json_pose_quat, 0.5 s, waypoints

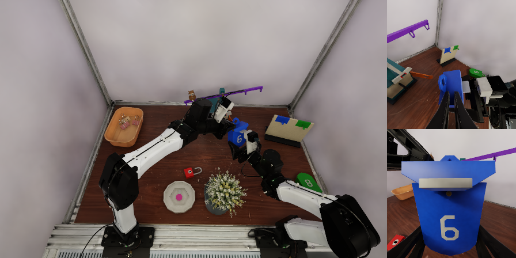R 345 -140 196, 88 46 -11, 47 -88 0, 70. L 352 -99 288, 35 -86 -37, -84 -46 27, 9. Camera -147 63 894, 62 -1 -79, 0 -100 2
{"right": {"position": [0.345, -0.140, 0.196], "rotation": [0.160, -0.722, -0.180, -0.649], "gripper": 0.070}, "left": {"position": [0.352, -0.099, 0.288], "rotation": [0.380, 0.748, -0.355, 0.413], "gripper": 0.009}}

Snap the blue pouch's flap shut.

{"right": {"position": [0.346, -0.141, 0.196], "rotation": [0.161, -0.721, -0.180, -0.649], "gripper": 0.059}, "left": {"position": [0.344, -0.109, 0.261], "rotation": [0.385, 0.746, -0.355, 0.411]}}
